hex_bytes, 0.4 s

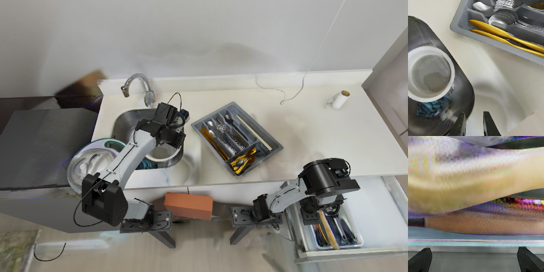R 471 1036 248, 14 99 2, 6 1 -100, 91. L -106 756 481, 27 87 41, 84 0 -54, 20. Camera 1122, 0 84 55, 100 0 0

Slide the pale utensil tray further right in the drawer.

96F7F58CF7FC8B27F900E800800800800800800C6D
